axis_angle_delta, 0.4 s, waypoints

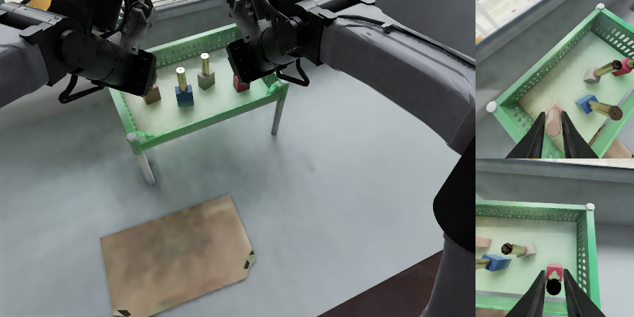R 479 -63 186, 55 29 -78, 46 -89 0, 27. L 455 114 188, 55 -24 -80, -40 -91 0, 26. Camera 21 -6 629, 50 -6 -86, -7 -100 3

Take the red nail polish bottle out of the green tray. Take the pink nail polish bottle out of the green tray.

right position: 0.0 -0.5 1.9; rotation: 0.73 -0.45 -0.51 0.2; gripper: 0.4
left position: -0.1 0.0 1.9; rotation: -0.38 0.49 0.78 0.6; gripper: 0.1
